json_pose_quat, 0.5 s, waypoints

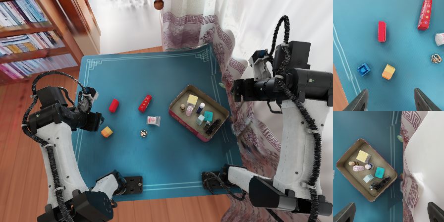R 273 -267 307, 46 3 -89, 1 -100 -3, 94. L 252 295 192, 39 -13 -91, -32 -95 0, 62. Camera -2 19 816, 39 -1 -92, -6 -100 -1
{"right": {"position": [0.273, -0.267, 0.307], "rotation": [0.017, -0.972, -0.001, -0.235], "gripper": 0.094}, "left": {"position": [0.252, 0.295, 0.192], "rotation": [0.035, 0.965, -0.159, 0.206], "gripper": 0.062}}

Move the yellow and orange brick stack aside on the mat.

{"left": {"position": [0.243, 0.306, 0.059], "rotation": [0.092, 0.892, -0.395, 0.200], "gripper": 0.061}}
